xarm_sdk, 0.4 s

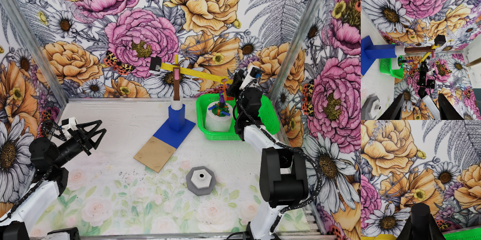R 548 -296 329, 99 -3 15, 2 -96 -29, 19. L 333 217 279, 71 -70 7, -7 3 100, 47. Camera -145 -50 876, 65 -1 -76, -2 -100 0
right.set_servo_cartesian([547.9, -296.1, 329.0, -63.1, -70.9, -117.0])
right.set_gripper_position(178)
left.set_servo_cartesian([333.4, 216.7, 279.3, 85.9, -1.8, 45.5])
left.set_gripper_position(428)

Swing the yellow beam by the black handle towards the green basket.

right.set_servo_cartesian([546.9, -295.3, 330.2, -62.0, -70.5, -118.1])
right.set_gripper_position(505)
left.set_servo_cartesian([333.4, 216.8, 279.5, 85.8, -1.9, 45.5])
left.set_gripper_position(439)
